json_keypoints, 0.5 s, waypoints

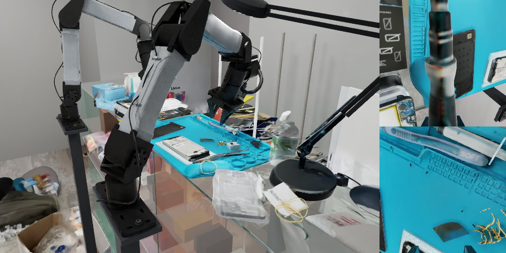R 392 -106 73, -8 38 -92, 33 -86 -38, 39. L 296 167 124, 0 -47 -88, 12 -88 47, 21. Camera -141 -825 371, 48 81 -34, 86 -51 0
{"right": {"points": [401.5, -151.3, 183.2, 382.0, -80.3, 83.9, 401.6, -131.5, 61.2]}, "left": {"points": [296.4, 223.1, 229.7, 298.8, 149.0, 133.1, 294.1, 184.6, 114.2]}}

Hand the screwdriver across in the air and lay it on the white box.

{"right": {"points": [426.5, -184.5, 181.8, 411.7, -140.9, 66.3, 441.9, -197.8, 59.1]}, "left": {"points": [318.9, 263.0, 220.8, 318.0, 238.9, 102.8, 316.9, 258.7, 100.5]}}
